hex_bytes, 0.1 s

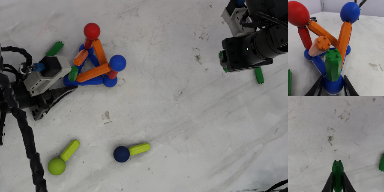R 377 644 374, -4 97 22, 96 -2 26, 16. L 37 704 307, 85 25 47, 48 0 -88, 33. Camera 728, 25 89 37, 96 -27 0

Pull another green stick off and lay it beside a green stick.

7D48AB8267F780783CFFF800800800800800800FFF
